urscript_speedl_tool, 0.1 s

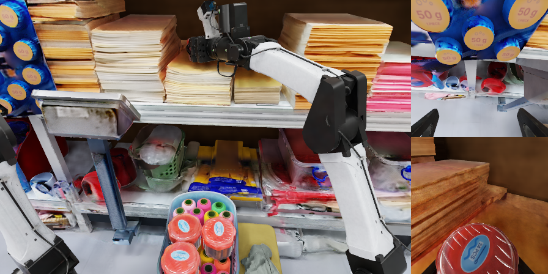R -23 165 779, -50 15 85, 86 0 51, 67. L -556 265 550, 8 56 83, 100 -6 -6, 95. Camera 305, -1 53 85, 100 2 0

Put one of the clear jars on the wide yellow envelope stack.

speedl(in_tool([0.020, -0.001, -0.017, 0.00, 0.06, -0.01]), a=5) # right
rq_move(29) # right
speedl(in_tool([0.000, 0.000, 0.000, 0.00, 0.00, 0.00]), a=5) # left
rq_move(0) # left
